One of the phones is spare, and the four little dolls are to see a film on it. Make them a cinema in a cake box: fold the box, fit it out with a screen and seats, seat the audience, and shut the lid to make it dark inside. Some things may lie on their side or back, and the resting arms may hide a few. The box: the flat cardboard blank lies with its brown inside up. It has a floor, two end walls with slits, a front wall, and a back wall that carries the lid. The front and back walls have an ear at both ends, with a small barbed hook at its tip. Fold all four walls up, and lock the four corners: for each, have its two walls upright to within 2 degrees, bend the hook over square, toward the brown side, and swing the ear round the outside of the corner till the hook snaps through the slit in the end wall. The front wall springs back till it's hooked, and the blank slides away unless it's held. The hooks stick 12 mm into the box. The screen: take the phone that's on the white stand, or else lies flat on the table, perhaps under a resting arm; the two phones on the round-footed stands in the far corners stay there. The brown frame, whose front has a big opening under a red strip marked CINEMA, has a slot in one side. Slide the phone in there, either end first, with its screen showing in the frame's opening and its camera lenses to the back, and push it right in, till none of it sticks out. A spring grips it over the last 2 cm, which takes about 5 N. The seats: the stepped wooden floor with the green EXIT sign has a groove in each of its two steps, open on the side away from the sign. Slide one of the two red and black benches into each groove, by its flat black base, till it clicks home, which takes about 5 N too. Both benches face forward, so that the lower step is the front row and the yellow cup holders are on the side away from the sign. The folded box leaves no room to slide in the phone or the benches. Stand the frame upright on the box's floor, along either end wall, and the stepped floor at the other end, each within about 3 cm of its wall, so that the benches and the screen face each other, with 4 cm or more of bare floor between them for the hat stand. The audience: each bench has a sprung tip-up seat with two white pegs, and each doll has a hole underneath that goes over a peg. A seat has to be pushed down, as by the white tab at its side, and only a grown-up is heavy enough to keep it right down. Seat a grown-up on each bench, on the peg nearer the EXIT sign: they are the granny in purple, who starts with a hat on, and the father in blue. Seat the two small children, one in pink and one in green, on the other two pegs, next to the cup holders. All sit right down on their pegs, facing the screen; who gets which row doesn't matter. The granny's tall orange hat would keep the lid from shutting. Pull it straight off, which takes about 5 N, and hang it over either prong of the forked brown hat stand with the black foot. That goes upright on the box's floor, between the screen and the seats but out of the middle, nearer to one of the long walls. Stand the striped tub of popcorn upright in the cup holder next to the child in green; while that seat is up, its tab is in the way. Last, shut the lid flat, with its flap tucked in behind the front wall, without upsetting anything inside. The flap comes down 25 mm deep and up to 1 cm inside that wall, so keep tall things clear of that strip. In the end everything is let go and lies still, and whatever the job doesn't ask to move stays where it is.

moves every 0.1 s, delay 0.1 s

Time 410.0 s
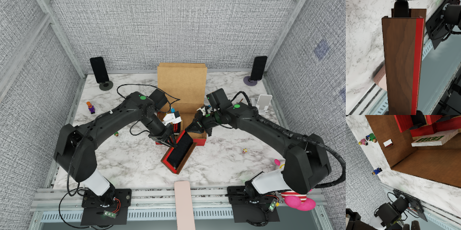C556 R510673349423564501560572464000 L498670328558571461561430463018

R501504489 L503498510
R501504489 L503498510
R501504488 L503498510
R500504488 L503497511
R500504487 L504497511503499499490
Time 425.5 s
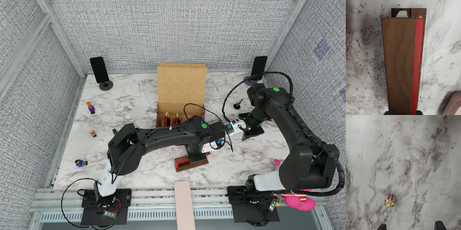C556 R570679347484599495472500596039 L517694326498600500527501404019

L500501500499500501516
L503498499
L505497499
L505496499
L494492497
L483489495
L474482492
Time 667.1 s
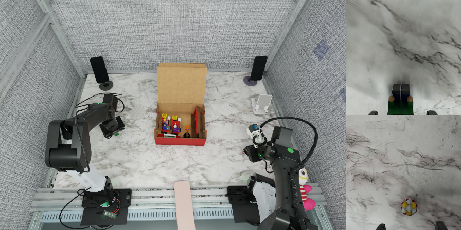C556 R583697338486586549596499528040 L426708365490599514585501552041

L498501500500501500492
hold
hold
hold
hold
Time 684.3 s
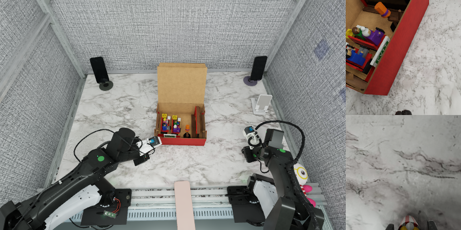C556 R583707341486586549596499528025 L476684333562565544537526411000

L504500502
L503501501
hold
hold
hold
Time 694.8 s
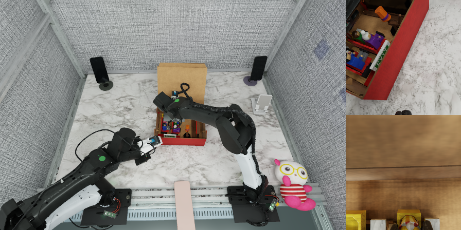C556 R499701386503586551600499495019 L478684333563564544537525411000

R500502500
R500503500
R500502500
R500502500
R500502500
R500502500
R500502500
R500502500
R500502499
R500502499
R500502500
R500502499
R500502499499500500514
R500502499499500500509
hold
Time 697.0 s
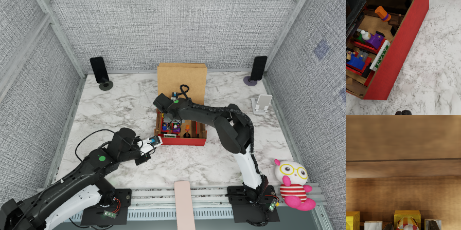C556 R499703385505587549600497495028 L478684333563564544537525411000

R500442502
R501452500
R504468498
R504483496
R504489497
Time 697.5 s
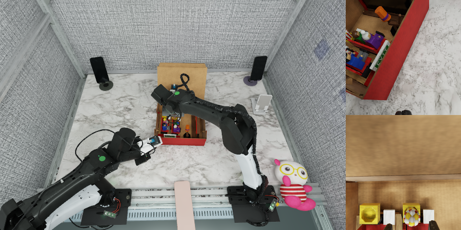C556 R498691386503587550600499495028 L478684333563564544537525411000

R502488499
R501488500
R500488500
R499488501
R498490502
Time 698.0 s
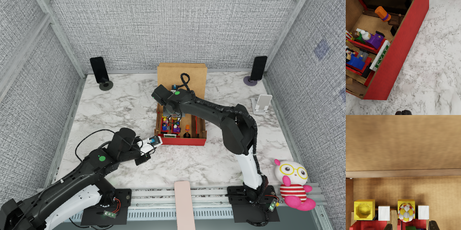C556 R499690385504587549600498495028 L478684333563564544537525411000

R498494501
hold
R501502500
R501502500
R501502500
R500502500
R500502500
R500502500
R500502500
R500502500
R500502500
R501493501500494498518 L511506494
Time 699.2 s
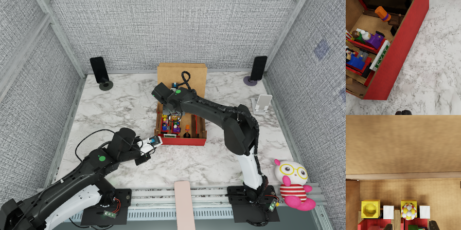C556 R499687385503586551600500495028 L478684333563564544537525411000

R503485502501488496518 L523513487
R503480502502485495510 L527515486
R505474505503484495500 L529511502500495499500
R506471508503483495500 L532501519502493497500
R507472509503482495500 L538494528503493495500
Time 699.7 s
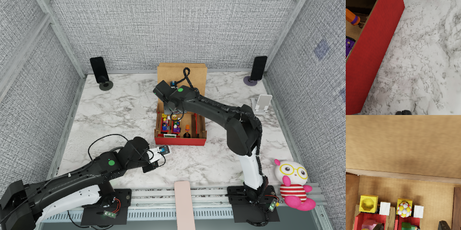C556 R500684386500586551599494508045 L486691327563568538531524408000

R508474511503481494500 L545483531505495493500
R508475510504481494500 L550475532507496490500
R507475511504481494500 L551474531507496490500
R508473512505479494500 L546489528505497492500
R508471514505478494500 L542501525504497493500
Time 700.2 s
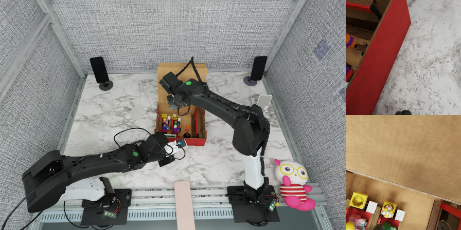C556 R504675390496585553594485531045 L503693335561569540533524409000

R507473512505481495500 L533504521503497494500
R507470513506479494500 L523497515504498494500
R508469513507476492500 L516486512504498493500
R510466515507474491500 L512482510504498493500
R512464517508473491500 L510485508503498494500
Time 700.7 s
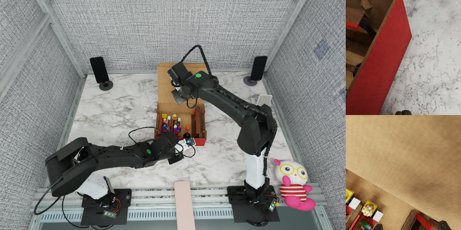C556 R509667395491583555583476550045 L509698338560568541534524409000

R512463516509473491500 L508487507503499495500
R512464515509472490500 L507489506503499496500
R511465514510472489500 L506490505502499496500
R510465514510472489500 L504493504
R510467514510472489500 L502497502
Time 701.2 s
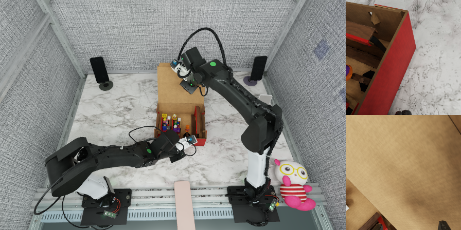C556 R516654403483579559559460570045 L512695340563565543536524410000

R510467514510472489500
R510470515511472489500
R509475515510472488500
R508480515510473487500
R507482517510473486500
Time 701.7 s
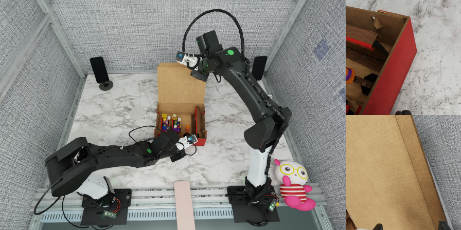C556 R523639408476573564533444576045 L512694340564564543537524410000

R504492519508475486500
R501500521506477487500
R494514519502483490500
R490523515499489494500
R487527512498493497500
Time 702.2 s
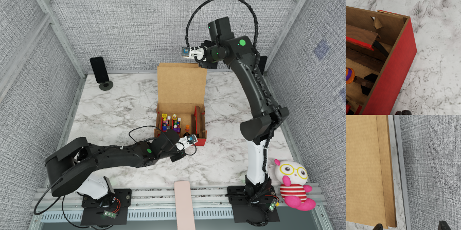C556 R526631415470569566506432573045 L512694340564564543537524410000

R489522510498495499500
R489520512499496500500
R488516514
R487518515
R487520516
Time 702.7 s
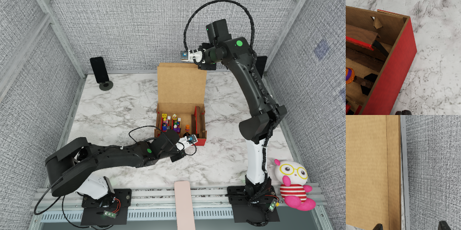C556 R525634416469570564502433574045 L512694340564564543537524410000

R487522517
R487521515
R488518513
R490514511
R491512511
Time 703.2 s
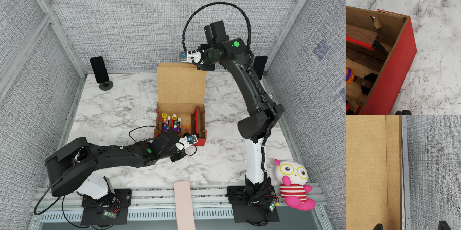C556 R525637418470571564502434575045 L512695340563564543537524410000

R491513510
R492513509
R495510506
R497504503
hold
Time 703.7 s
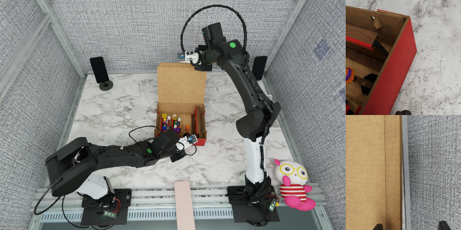C556 R522641421468571563501434575045 L512695340563564543537524410000

R500497499
R501498499
R501498499
R501499499
R501499499
R501499499
R501499498
R501499498
R501498499
R501495499
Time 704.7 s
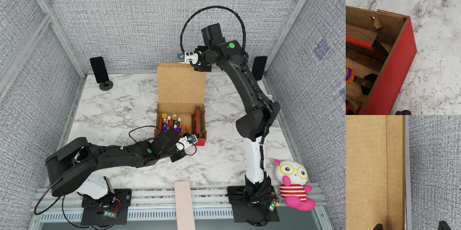C556 R522642421468571562501435576045 L512695340563564543537524410000

R500494499
R500495499
R501500499
R501505500500501501500
R501510500
R501508501
hold
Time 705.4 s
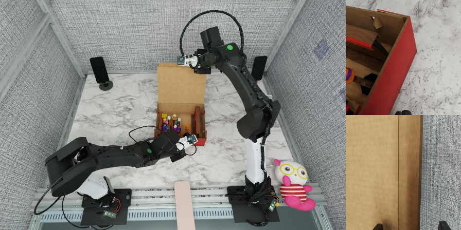C556 R523648420469574560500437578045 L512695340563564543537524410000

R499492501503500502500
R499487501503500502500
R499487500503500502500
R499489498503500502495
R498491497502500502495
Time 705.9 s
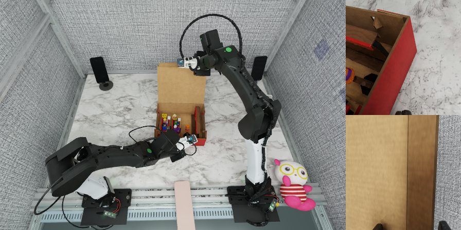C556 R522649421469573560500436577044 L512695340563564543537524410000

R499493495502500502494
R500496494501501501494
R500499494500501501494
R500499495501501501494
R499500495501501501494
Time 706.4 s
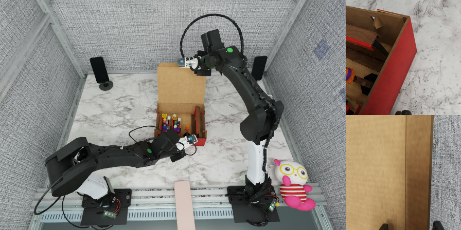C556 R523647420468572561501435576035 L512695340563564543537524410000

R499499494500501501494
R499497496500501501494
R499499496500501500494
R499499494507501500494
R499499491514501500494
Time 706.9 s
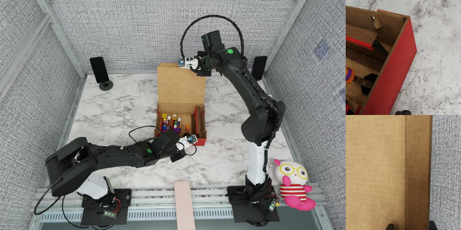C556 R523647420468570563501434575025 L512695340563564543537524410000

R500499490520501500494
R499498494524501499494
R499496501526501500494
R499495503527502500494
R498496502527502500494
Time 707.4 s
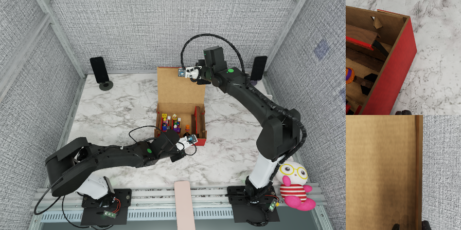C556 R523647415467553578501417556015 L512695340563564543537524410000

R499496500527502499495
R499496499527502499495
R499497498527502499500
R499498498527502499500
R499499497526502500500
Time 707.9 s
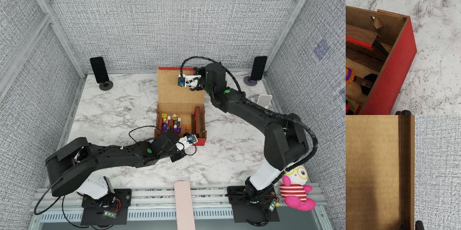C556 R523647414468521592500403522006 L512695340563564543537524410000

R499498498519502500500
R499498500512501500500
R498498502506501500500
R499502503504502500500
R499505503
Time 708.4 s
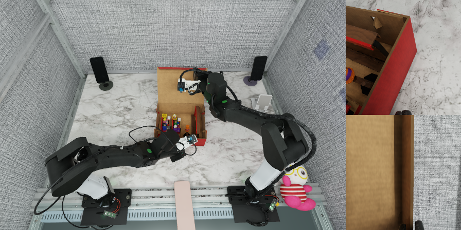C556 R522645413467508594499400508006 L512695340563564543537524410000

R499506503
R500505503
R500505502
R501505501
R501505501
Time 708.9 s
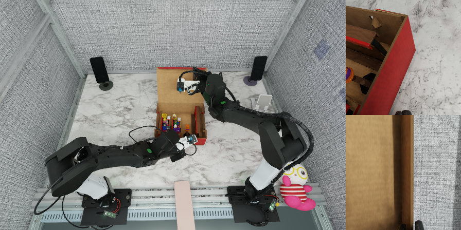C556 R522645413468504595500400504006 L512695340563564543537524410000

R501505501
R501505500
R501505500
R501505500498500499514
R501504500498500499514
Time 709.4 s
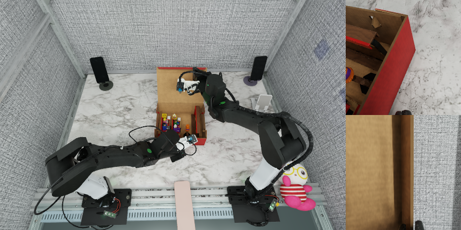C556 R522646414469504595500400504011 L512695340563564543537524410000

R501503500498500499509
hold
hold
hold
R503497492
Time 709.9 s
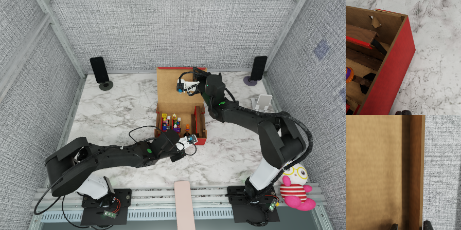C556 R522647414469506595499400506019 L512695340563564543537524410000

R505497486
R507497482
R506495485
R504493486
R503492487
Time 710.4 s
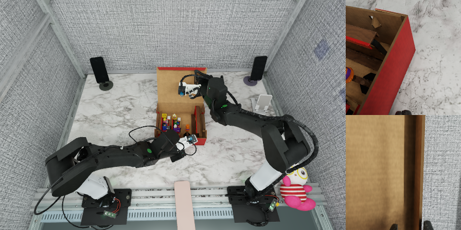C556 R524649410469508595498400508020 L512695340563564543537524410000

R503489486
R504485487503500503500
R504484487503500503500
R504484487503500503500
R503485489503500503500
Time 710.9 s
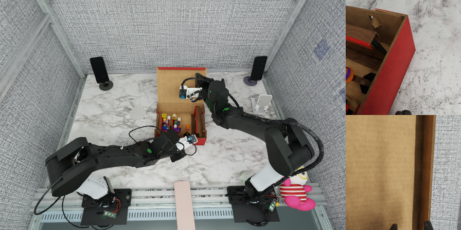C556 R525650406469510595497400509020 L512695340563564543537524410000

R502485492503500503500
R501487494503500503500
R500487495503499503500
R500487495503499503500
R500486495503499503500
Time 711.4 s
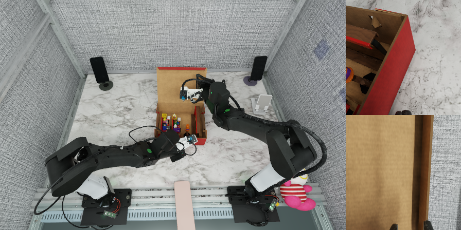C556 R525650405469509595497400509020 L512695340563564543537524410000

R500487496503499503500
R499490497502499502500
R499495499
R499498500
hold
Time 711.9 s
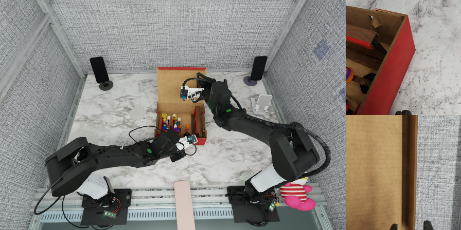C556 R526647404469507595499400507020 L512695340563564543537524410000

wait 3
R514501500494497503495 L506506506
R529503500487494505495 L513513512500499500500
R527504499487494504494 L513510512
R530510497482492504494 L514501513502499497500
R526519494478488503495 L515493513504499495500
R530523494473485504495 L517493514504499494500
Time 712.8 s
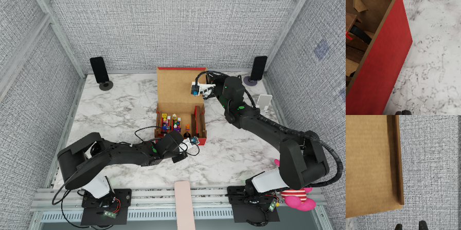C556 R537645404463515592506402519010 L514701341560568541536523410000

R537517494472486506495 L516498513503500495500
R533513491473484508495 L512496511503500496500
R530514487472482508500 L509492509503499496500
R526517486471482509500 L507489508504499495500
R523519487470481509500 L506489508503499496500
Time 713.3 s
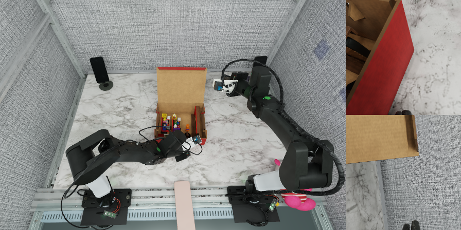C556 R557646404452533581513411544000 L517703343561568542536523410000

R514525491468481509500 L506490507503499496500
R508530492467481510500 L505491506503499497500
R495529494467481511500 L504492505502499497500
R488526495467482511500 L503495504
R476523499467483512500 L502497503
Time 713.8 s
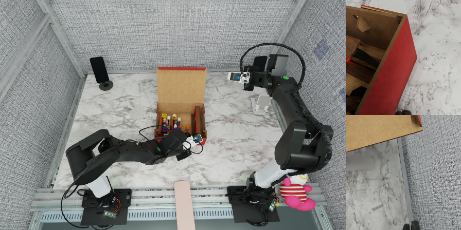C556 R563649407437547563512427567000 L518702344562565543537524410000

R469522501467484512500 L501498502
R463523502466485512500
R458522502466485513500
R458522502466486513500
R461521501466487513500
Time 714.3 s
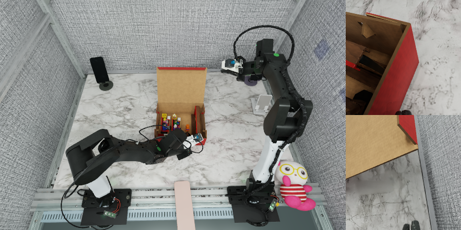C556 R551653419422552535506450587000 L519701345563564544537524410000

R471519493470490511500
R474521485474493508500
R477522478477496506500
R477517482482497505500
R482516487486498505500
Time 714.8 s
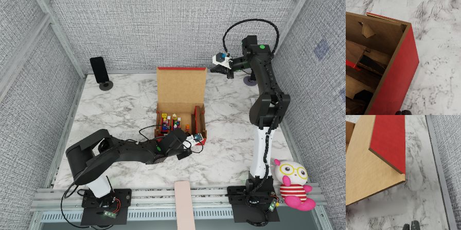C556 R542657422417552521502465594000 L519701345563564544537524410000

R486514490488499505500
R489513492490499504500
R489507492492499504500
R489504491493498504500
R488506490493498504500
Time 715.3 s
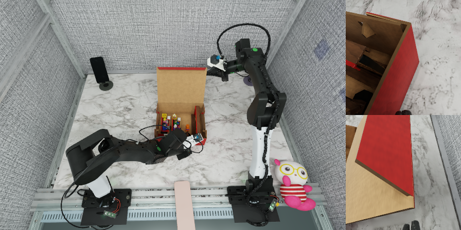C556 R537662422417552519503470595000 L519701345563564544537524410000

R488504489493498503500
R489504489493499503500
R492499489494499503500
R495498489494499503500
R498496490495499503500
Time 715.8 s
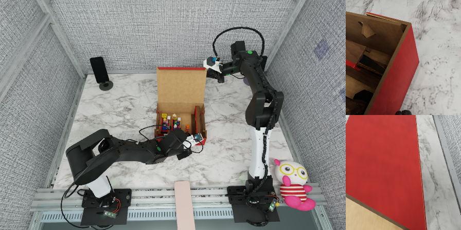C556 R534665422416551518503471596000 L519701345563564544537524410000

R499495489495498502500
R499496488494498502500
R499496487494498502500
R499495489495498502500
R499495491496498502500
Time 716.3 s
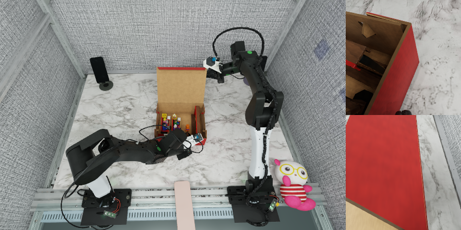C556 R534665421416551516503474597000 L519701345563564544537524410000

R499495494
R500497496
R500502498
R500503500
R500503501
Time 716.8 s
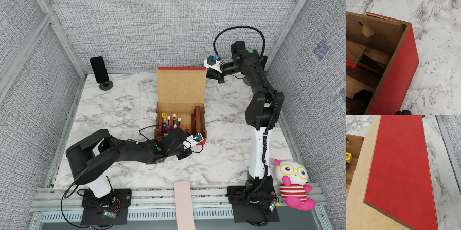C556 R533663420415550514502476597000 L519701345563564544537524410000

R501503501
R501503501
R500503501
R500502501
R500502501
R500502501
R500502501
R500499496
R500496491
R501490482
R501481476
R501474471504501500500
R500473468504501500500
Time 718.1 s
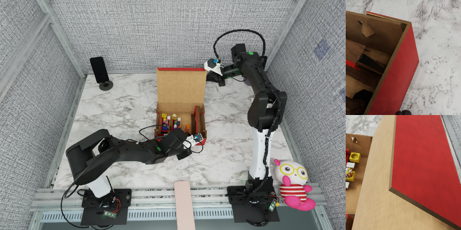C556 R534664414415551512502479598000 L519701345563565544537524410000

R499477465504501500500
R498481464503501499500
R497488463502501497500
R496492462501501494500
R495498460501502493500
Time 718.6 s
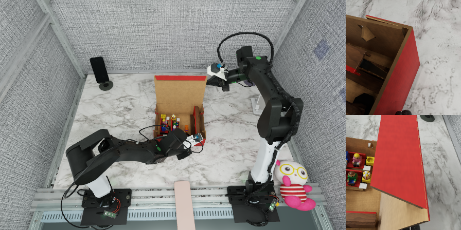C556 R535657400416552516503475597000 L519701345563565544537524410000

R494502458500502492500
R495507459500502491500
R495510463500502491500
R496516466499503491500
R498520467498503490500
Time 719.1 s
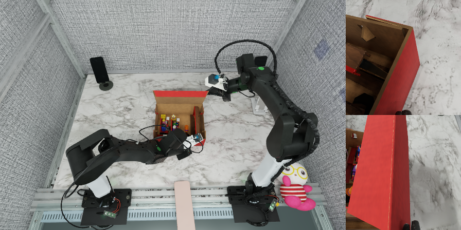C556 R533657386421558518502472596000 L519701345563565543537524410000

R496524470498504490500
R495527470497505490500
R493532471496505489500
R493534473496506489500
R494537477495506489500
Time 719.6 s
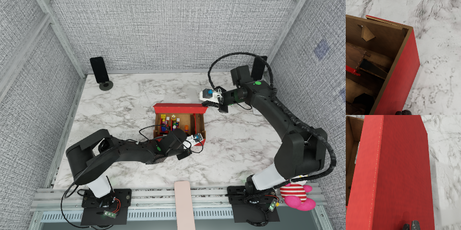C556 R529663373427565521499468595000 L519701345563565543537524410000

R495540479495507489500
R495544483494507488500 L493493494
R495548484494507488500 L486485487
R497544488494507488500 L479479482
R499539492495508489500 L474476479
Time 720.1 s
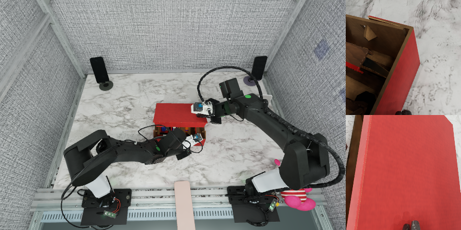C556 R524674366433572521498471596000 L517697343563564544538524411000

R503528496496507491500 L479488482
R505527497496506492500 L479496482498501503500
R507527497496506492500 L479501482497501504500
R507528497496505492500 L478499481497501504500
R508527497496505492500 L484498485498501503500
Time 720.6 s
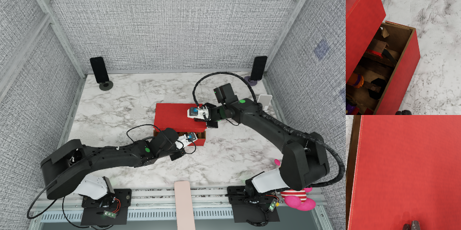C556 R523677365436574522500471596000 L511690340564562545538525411000

R508528497495505492500 L489503488498501503500
R508530497495505491500 L491509490498501503500
R508529497495505491500 L493509491498501503500
R509531497495505491500 L494508492
R509532497495505491500 L494507492
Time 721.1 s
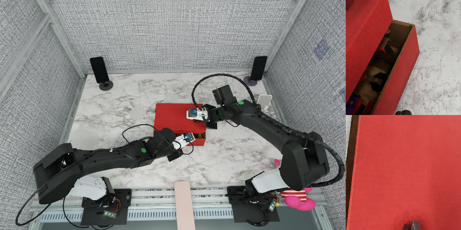C556 R522679365437574523500471596000 L509689339563563544538525411000

R509534497495505491500 L495505493
R509534497495505490500 L498501495
R509534497494505491500 L500499497
R509534498494505491500
R509532498495505492500
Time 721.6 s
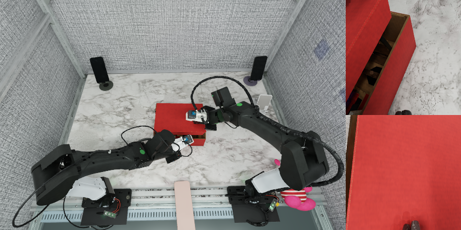C556 R522682364438575523500471596000 L507690337563565543537524410000

R509529498495505492500
R510527499496505492500
R510526499496504492500
R510526499496504492500
R510526499495504492500
